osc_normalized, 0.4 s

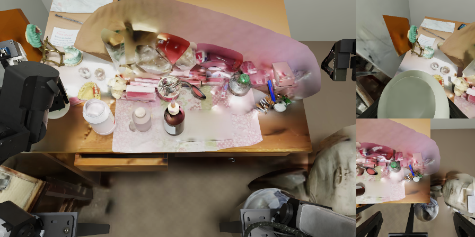R 270 -360 324, 48 -2 -87, -2 -100 1, 93. L 297 261 212, 77 31 -56, 34 -94 -5, 71. Camera 1 -25 720, 38 -3 -92, -2 -100 3

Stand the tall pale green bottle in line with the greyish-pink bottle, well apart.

[0.000, 0.000, 0.000, 0.000, 0.000, 0.000, -1.00, -0.045, 0.120, -0.265, -0.006, 0.001, 0.107, 0.36]
